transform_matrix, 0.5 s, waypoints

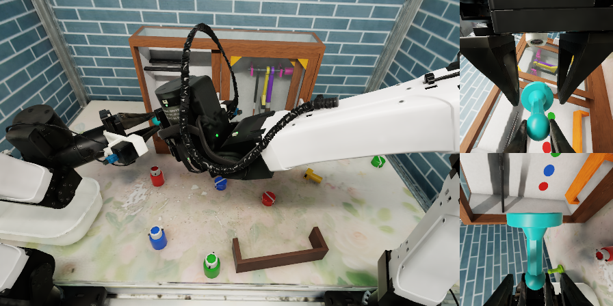R 285 104 240, 83 48 -29, -19 -26 -95, 48. L 290 142 230, 53 -84 10, -20 -24 -95, 25. Camera -118 -12 522, 74 -2 -68, 1 -100 3
right matrix: 0.530 -0.188 0.827 0.285 -0.839 -0.257 0.479 0.104 0.123 -0.948 -0.294 0.240; gripper: 0.048
left matrix: -0.823 -0.201 0.531 0.290 -0.484 -0.240 -0.841 0.142 0.297 -0.950 0.100 0.230; gripper: 0.025

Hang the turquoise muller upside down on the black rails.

right matrix: 0.539 -0.190 0.821 0.312 -0.835 -0.253 0.489 0.115 0.115 -0.949 -0.294 0.234; gripper: 0.049
left matrix: -0.823 -0.201 0.531 0.290 -0.484 -0.240 -0.841 0.142 0.296 -0.950 0.100 0.231; gripper: 0.000
